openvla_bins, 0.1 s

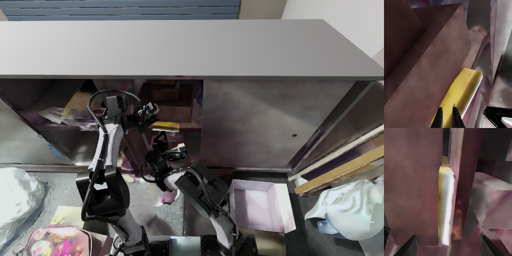R -131 48 840, 7 -73 68, 9 68 73, 65. L -163 -42 793, 69 -14 71, 44 86 -26, 9. Camera 1148, -2 -65 -76

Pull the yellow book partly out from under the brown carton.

127 128 129 128 128 129 181 128 128 128 128 128 128 24
